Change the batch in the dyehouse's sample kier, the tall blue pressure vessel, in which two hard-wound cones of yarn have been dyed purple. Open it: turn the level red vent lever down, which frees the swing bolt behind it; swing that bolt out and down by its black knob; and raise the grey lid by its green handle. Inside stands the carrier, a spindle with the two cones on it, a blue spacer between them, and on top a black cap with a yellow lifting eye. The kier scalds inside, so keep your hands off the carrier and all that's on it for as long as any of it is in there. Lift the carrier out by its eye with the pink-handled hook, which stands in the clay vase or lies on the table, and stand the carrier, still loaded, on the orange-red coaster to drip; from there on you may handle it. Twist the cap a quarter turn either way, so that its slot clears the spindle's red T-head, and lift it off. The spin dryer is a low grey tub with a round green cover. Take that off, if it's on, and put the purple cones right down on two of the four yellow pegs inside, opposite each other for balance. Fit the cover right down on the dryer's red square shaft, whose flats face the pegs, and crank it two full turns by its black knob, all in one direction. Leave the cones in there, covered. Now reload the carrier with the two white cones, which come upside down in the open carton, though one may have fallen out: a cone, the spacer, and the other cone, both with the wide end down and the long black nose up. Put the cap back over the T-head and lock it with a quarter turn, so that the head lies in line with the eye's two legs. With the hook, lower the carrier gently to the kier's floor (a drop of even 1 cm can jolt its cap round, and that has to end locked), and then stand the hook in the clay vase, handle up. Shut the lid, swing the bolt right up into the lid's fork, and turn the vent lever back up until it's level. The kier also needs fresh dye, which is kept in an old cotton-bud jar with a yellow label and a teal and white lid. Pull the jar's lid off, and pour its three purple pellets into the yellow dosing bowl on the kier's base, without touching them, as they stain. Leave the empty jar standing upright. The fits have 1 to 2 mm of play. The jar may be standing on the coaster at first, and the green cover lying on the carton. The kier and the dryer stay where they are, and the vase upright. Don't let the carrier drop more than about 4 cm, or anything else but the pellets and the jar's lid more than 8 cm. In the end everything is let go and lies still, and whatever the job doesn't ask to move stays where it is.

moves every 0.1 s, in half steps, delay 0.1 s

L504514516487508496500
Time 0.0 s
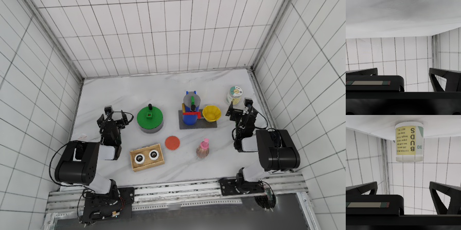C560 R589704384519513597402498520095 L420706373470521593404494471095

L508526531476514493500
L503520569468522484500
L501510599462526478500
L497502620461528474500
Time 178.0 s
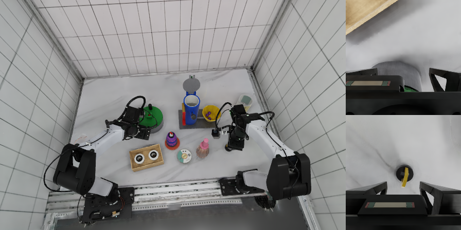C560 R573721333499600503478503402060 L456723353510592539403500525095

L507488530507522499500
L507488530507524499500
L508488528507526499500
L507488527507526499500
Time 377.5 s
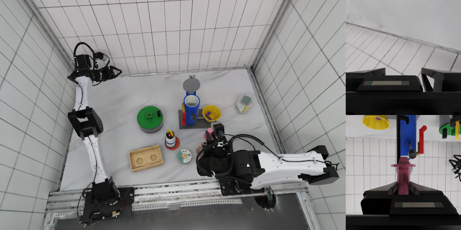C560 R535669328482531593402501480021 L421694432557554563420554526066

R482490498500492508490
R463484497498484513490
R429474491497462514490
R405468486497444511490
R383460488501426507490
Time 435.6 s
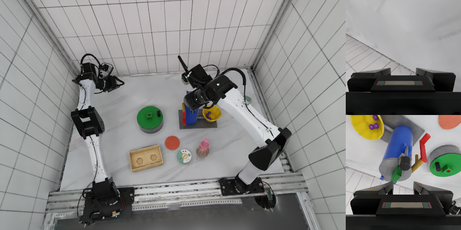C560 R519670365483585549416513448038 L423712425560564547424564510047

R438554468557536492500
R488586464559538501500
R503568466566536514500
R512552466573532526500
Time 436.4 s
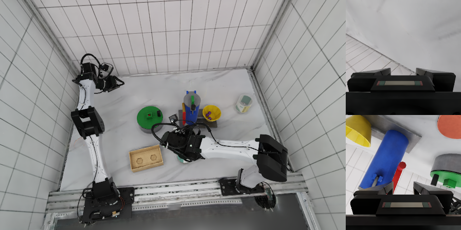C560 R512700348498550587410538477038 L423712425560564547424564510047

R511528531513506502500
R507514533504504496500
R515516524500504489500
R515518510497500486500
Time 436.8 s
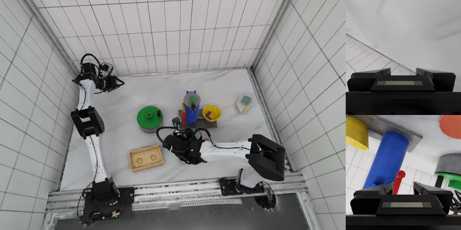C560 R512703352499543590408534483038 L423712425560564547424564510047

R511516503497498486500
R511516500497498489500
R510516499497498489500
R513518499497500489500
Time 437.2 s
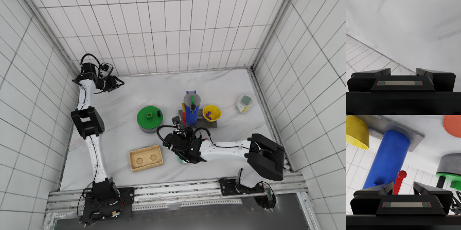C560 R512703353499542591408535483038 L423712425560564547424564510047

R513518499496500487500
R513518499497500489500
R511516497496500490500
R509510497497500491500
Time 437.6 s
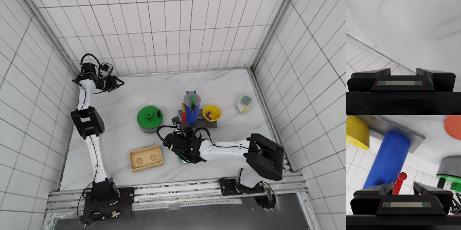C560 R513704353500543590409537483038 L423712425560564547424564510047

R506506497
hold
hold
hold
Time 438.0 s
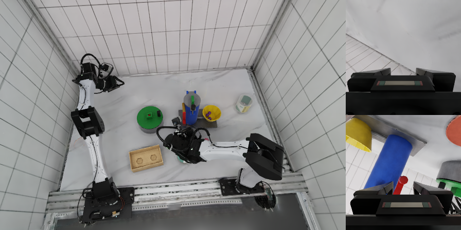C560 R514706353501544590410539482038 L423712425560564547424564510047

hold
hold
R497498506500498503500
R494500511501498504500
R491500514501498507500
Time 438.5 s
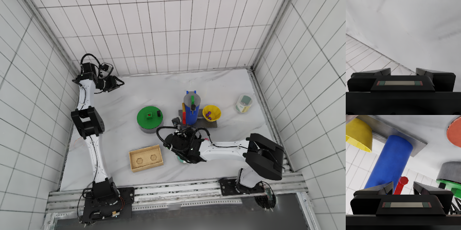C560 R515706353502544590410540482038 L423712425560564547424564510047

R490502515501498507500
R488504517501496507500
R488508517500496506500
R487508518498496507500
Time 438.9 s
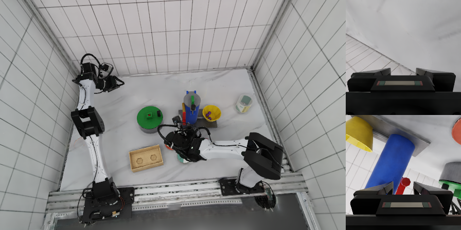C560 R515706355502543590410541483038 L423712425560564547424564510047

R484504513500496508500
R487504513500496508500
R488504514501496507500
R491508517500496506500
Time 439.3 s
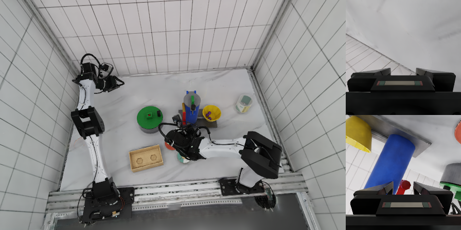C560 R515707357502543590410541483038 L423712425560564547424564510047

R491508517
R490506513500496506500
R487502507500496506500
R486500503498496507500
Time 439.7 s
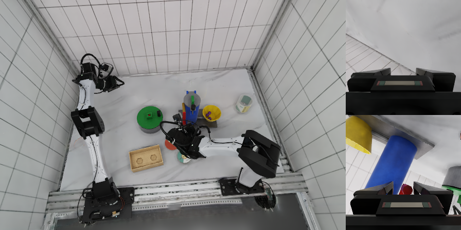C560 R516709359503543590411542483038 L423712425560564547424564510047

R486498503498496507500
R487496501500496508500
R489496503500498508500
R489496503501498507500
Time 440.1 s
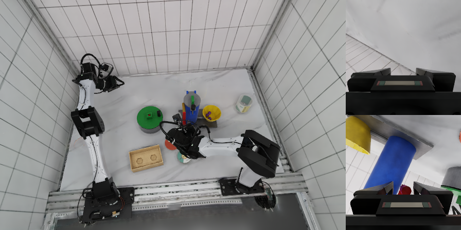C560 R515709359502544590411541482038 L423712425560564547424564510047

R491496503
R494496503
hold
hold
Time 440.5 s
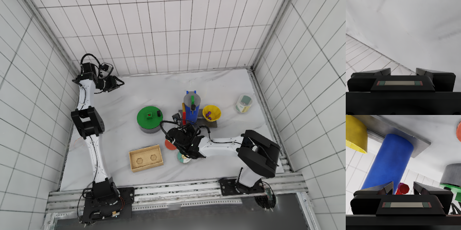C560 R514709360501543590410539482038 L423712425560564547424564510047

hold
hold
R500500500499500499483
R500500500499500499483
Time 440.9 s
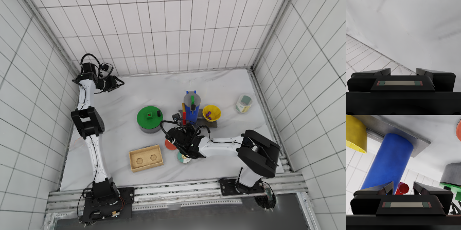C560 R514709360500543590410539482034 L423712425560564547424564510047

R500500500500500500491
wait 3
R516496499500502489500
R531494498500504477500
R551488498502504462500
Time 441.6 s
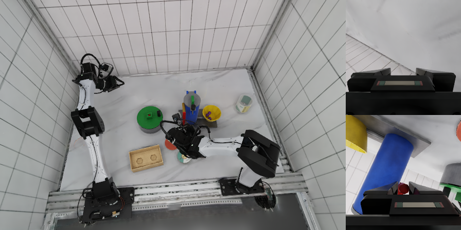C560 R514709360501544590410540481021 L423712425560564547424564510047

R566480500504504449500
R578466500505506442500
R586456500508508436500
R582436501509508435500
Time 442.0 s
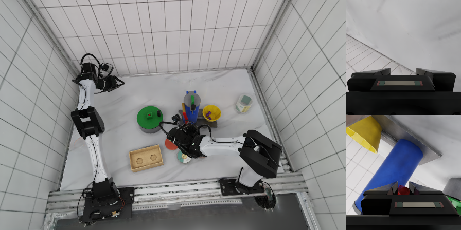C560 R520709360508545589421557478021 L423712425560564547424564510047

R575418505512508435500
R565412504514508437500
R555408505514508437500
R538404502515506444500
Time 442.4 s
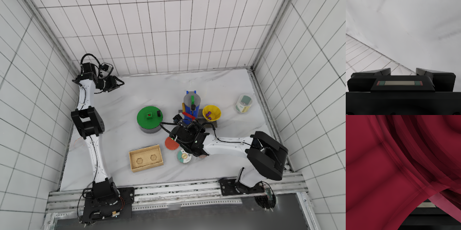C560 R529703360520540589441578478021 L423712425560564547424564510047

R525400500516504448500
R517418500513504462500
R514438500513504473500
R514454497512504483500
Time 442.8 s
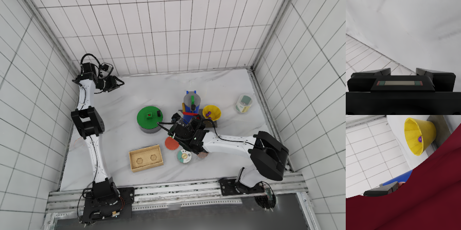C560 R531695361527534590461589479021 L423712425560564547424564510047

R513462496511504489500
R511464497513504493500
R511464497511506494500
R511464497513506496500
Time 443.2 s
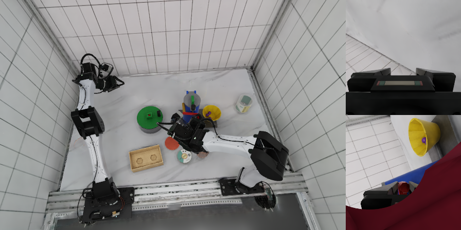C560 R531694361528532590465591478021 L423712425560564547424564510047

R511468497511506497500
R509474497508504500500
R506484497
R504494499
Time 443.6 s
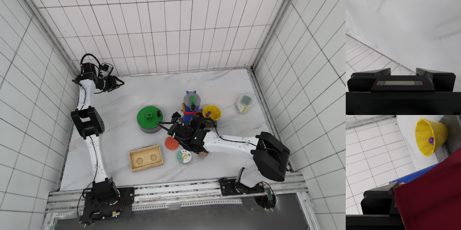C560 R532690361530528591466592483021 L423712425560564547424564510047

hold
hold
R501498499501500499519
R501498499501500499519
